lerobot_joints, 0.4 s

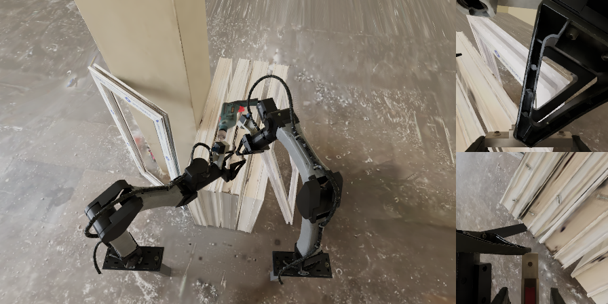R joints 21 111 109 -76 -34 -2, 347 -77 809, -4 59 -81, 43 -72 -54, 32. L joints -47 99 46 45 4 -14, 333 -60 796, 63 -77 -12, -73 -64 24, 63. Camera -118 -38 1593, 51 1 -86, 3 -100 1
{"right_j1.pos": 20.7, "right_j2.pos": 111.3, "right_j3.pos": 108.8, "right_j4.pos": -75.6, "right_j5.pos": -34.2, "right_j6.pos": -1.9, "right_grip.pos": 34, "left_j1.pos": -46.6, "left_j2.pos": 98.5, "left_j3.pos": 46.4, "left_j4.pos": 45.1, "left_j5.pos": 3.9, "left_j6.pos": -13.7, "left_grip.pos": 68}

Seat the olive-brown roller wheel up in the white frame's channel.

{"right_j1.pos": 20.9, "right_j2.pos": 110.2, "right_j3.pos": 107.1, "right_j4.pos": -73.9, "right_j5.pos": -34.3, "right_j6.pos": -1.3, "right_grip.pos": 34, "left_j1.pos": -46.6, "left_j2.pos": 98.4, "left_j3.pos": 46.4, "left_j4.pos": 45.4, "left_j5.pos": 3.9, "left_j6.pos": -13.9, "left_grip.pos": 60}
